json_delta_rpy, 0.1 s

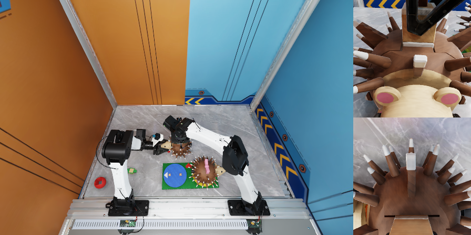R 346 42 118, 35 2 -93, 6 -100 0, 31. L 340 120 52, 8 -98 -21, -100 -8 1, 60. Camera -124 56 884, 65 0 -76, 0 -100 -1

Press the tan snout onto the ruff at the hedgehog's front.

{"right": {"position": {"x": -2.5, "y": -0.5, "z": -3.7}, "rotation": {"roll": -0.3, "pitch": 0.9, "yaw": 0.0}, "grip": 0.00}, "left": {"grip": 0.20}}
